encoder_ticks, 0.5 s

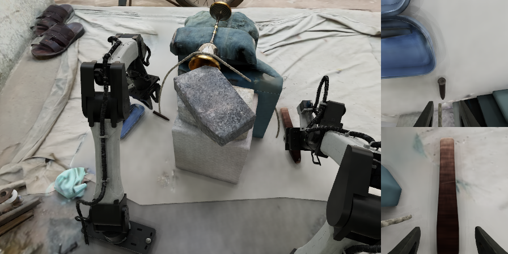R joints -1 101 58 -13 -10 -15, 423 -207 55, 54 17 -83, 29 -96 0, 68. L joints 14 134 115 -77 15 -60, 427 292 53, -4 -28 -96, 96 -26 4, 32. Camera -116 -17 782, 54 17 -82, 29 -96 -1
2039,3203,2706,1899,1931,1878,68,2212,3578,3357,1172,2218,1371,32

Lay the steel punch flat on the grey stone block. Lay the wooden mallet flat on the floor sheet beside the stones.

2038,3250,2660,1997,1931,1878,67,2200,3592,3294,1232,2205,1355,30
